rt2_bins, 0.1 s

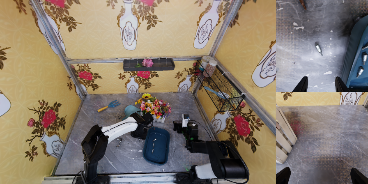R 350 -307 84, 90 1 -43, 0 -100 -3, 93. L 246 14 89, 7 -1 -100, -24 -97 0, 42. Camera -104 13 892, 70 0 -71, -2 -100 -2

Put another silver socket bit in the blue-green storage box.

0 128 128 128 128 128 128 0 130 130 118 127 128 128 140
